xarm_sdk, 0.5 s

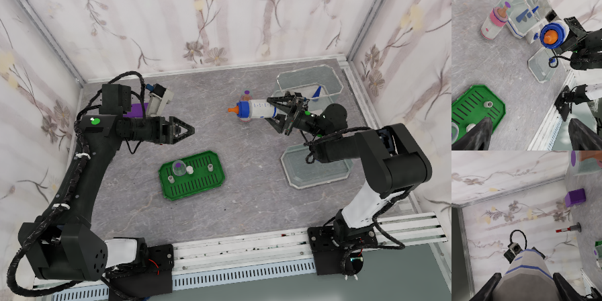R 360 -122 223, 46 88 10, -18 21 -96, 53. L 290 127 258, 21 -83 -53, -51 -55 66, 76. Camera -108 42 872, 46 -3 -89, -11 -99 -2
right.set_servo_cartesian([359.7, -122.2, 222.5, -83.9, 14.9, -25.8])
right.set_gripper_position(466)
left.set_servo_cartesian([289.6, 127.5, 257.6, 128.5, -32.3, -9.0])
left.set_gripper_position(668)

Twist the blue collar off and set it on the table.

right.set_servo_cartesian([359.6, -122.2, 222.5, -83.9, 14.9, -25.8])
right.set_gripper_position(362)
left.set_servo_cartesian([349.5, 34.6, 259.3, 114.5, -58.7, -16.9])
left.set_gripper_position(670)
